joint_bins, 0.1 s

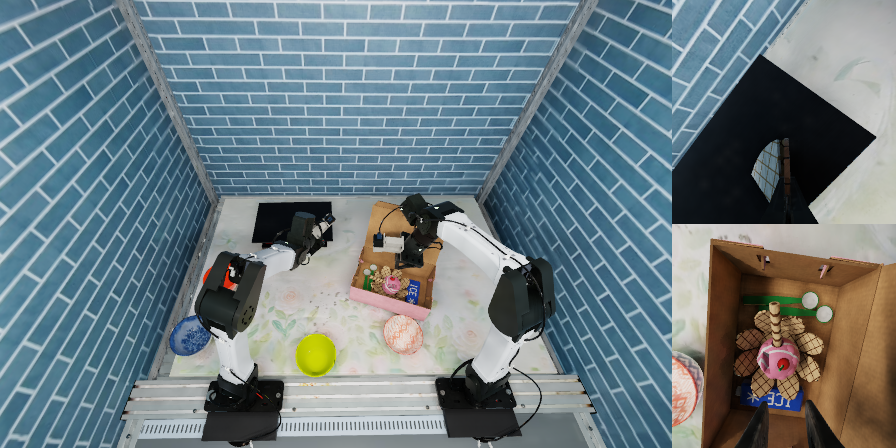R joints 23 102 89 -68 -14 -58, 324 -128 153, 4 28 -96, 99 -15 0, 27. L joints -21 106 62 7 -7 35, 477 139 112, 78 -18 -59, -54 -66 -51, 2. Camera -135 77 889, 64 -2 -77, -1 -100 1

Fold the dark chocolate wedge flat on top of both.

128 128 128 128 128 128 75 133 130 134 120 139 119 0
